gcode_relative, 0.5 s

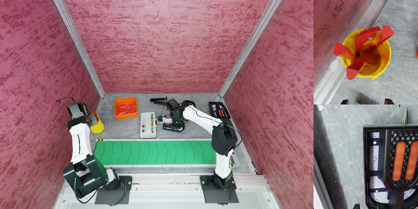R 333 -61 107, 13 7 -99, 98 -14 12, 16. L 309 480 205, 53 31 -79, 50 -87 0, 35. Camera -120 67 892, 64 -1 -77, -1 -100 1

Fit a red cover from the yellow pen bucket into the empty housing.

T1 G91 G1 X0.0 Y0.0 Z-0.9 A-0.1 B0.1 C0.0 S16.3
T2 G91 G1 X-3.6 Y21.0 Z-20.6 A-1.3 B0.1 C-14.7 S39.5
